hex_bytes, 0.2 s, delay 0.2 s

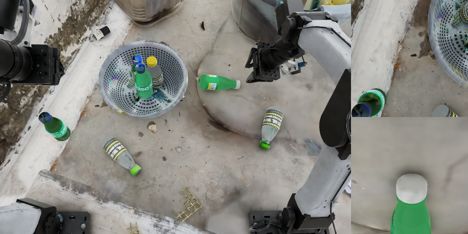R 231 646 441, -34 93 14, -2 14 -99, 47. L -256 430 297, 0 89 46, 100 1 -1, 59. Camera 742, 1 91 41, 100 -1 0

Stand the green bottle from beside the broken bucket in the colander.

8178008B48008008007E38008008008008008005D1
